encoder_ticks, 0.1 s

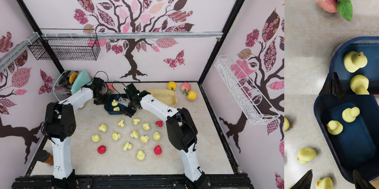R joints 37 122 102 -42 -10 -29, 399 35 102, 27 41 -87, 92 -39 10, 72. L joints -11 127 102 -44 3 -12, 501 205 51, 34 -10 -93, 2 -99 12, 6. Camera -64 -53 796, 65 -1 -76, -2 -100 0
2471,3433,3208,1565,1936,1720,72,1927,3495,3209,1544,2079,1907,6

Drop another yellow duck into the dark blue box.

2448,3336,3108,1529,1912,1646,72,1927,3495,3209,1544,2079,1907,0
